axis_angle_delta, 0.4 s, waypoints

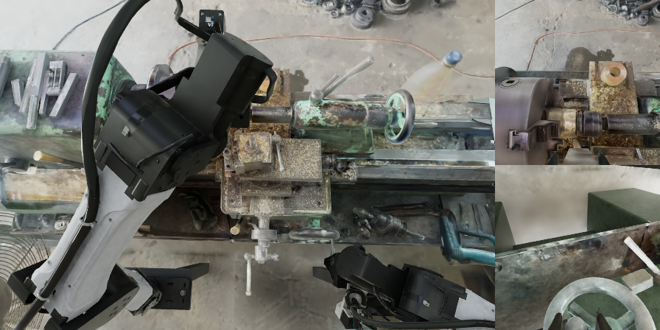R 81 -138 987, 16 35 -92, 2 93 36, 21. L 354 111 1301, 72 0 -69, -1 -100 -1, 24. Camera 102 52 1722, 28 2 -96, 2 -100 -2

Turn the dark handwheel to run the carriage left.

right position: 0.2 1.4 1.0; rotation: 0.96 -0.20 0.19 3.4; gripper: 2.0
left gripper: 0.0
